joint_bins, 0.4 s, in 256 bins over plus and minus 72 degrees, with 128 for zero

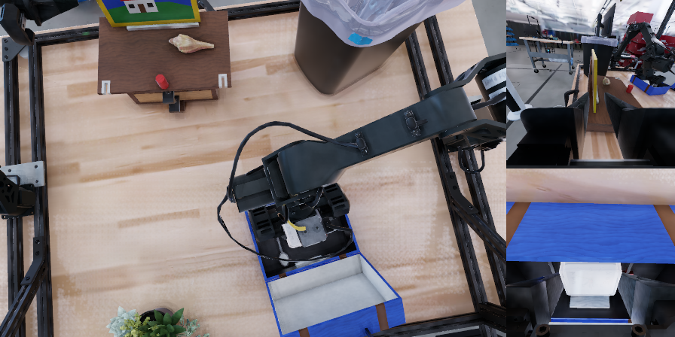R joints 8 120 81 -50 -31 -91, -140 -95 39, -50 -7 -86, 16 -99 -1, 59. L joints 83 108 71 -49 78 79, 319 250 193, -10 -98 -20, -99 8 10, 23. Camera -121 -3 697, 17 -3 -98, -15 -99 0

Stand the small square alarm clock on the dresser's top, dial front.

128 127 130 125 128 128 159 128 128 128 128 128 128 76
